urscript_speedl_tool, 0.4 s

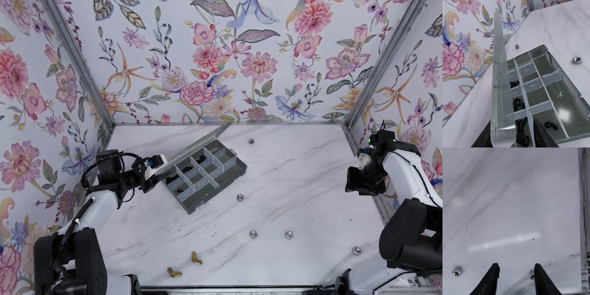R 434 732 429, 0 99 13, 97 3 -25, 40. L -195 685 491, 69 37 62, 48 41 -78, 42. Camera 870, -1 76 64, 100 1 0

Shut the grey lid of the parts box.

speedl(in_tool([0.000, 0.000, 0.000, 0.00, 0.00, 0.00]), a=5) # right
rq_move(147) # right
speedl(in_tool([-0.043, 0.094, 0.032, -0.31, -0.73, 0.83]), a=5) # left
rq_move(129) # left
